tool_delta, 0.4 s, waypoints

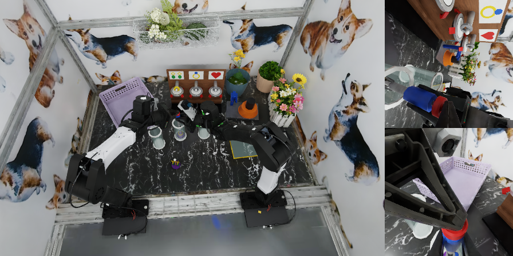R -81 801 551, -88 31 37, 39 0 92, 21. L -91 757 552, 71 42 56, 33 -91 27, 0. Camera 977, -2 85 52, 100 2 0

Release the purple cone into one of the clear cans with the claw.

R503501499500501500479 L501498501502500500500
